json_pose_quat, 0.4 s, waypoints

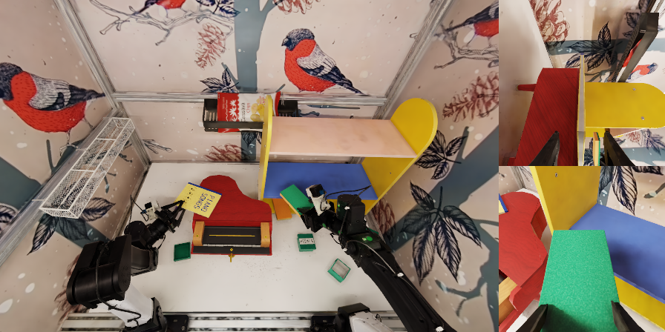R 329 -188 235, 72 48 -50, 56 -83 0, 55. L 369 273 164, 83 -55 -1, 1 1 100, 40. Camera -50 21 875, 67 -1 -75, 0 -100 2
{"right": {"position": [0.329, -0.188, 0.235], "rotation": [0.146, -0.829, -0.252, -0.477], "gripper": 0.055}, "left": {"position": [0.369, 0.273, 0.164], "rotation": [0.623, 0.623, 0.339, 0.330], "gripper": 0.040}}

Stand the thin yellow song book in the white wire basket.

{"right": {"rotation": [0.145, -0.829, -0.252, -0.478], "gripper": 0.014}, "left": {"position": [0.369, 0.275, 0.162], "rotation": [0.619, 0.620, 0.348, 0.332]}}
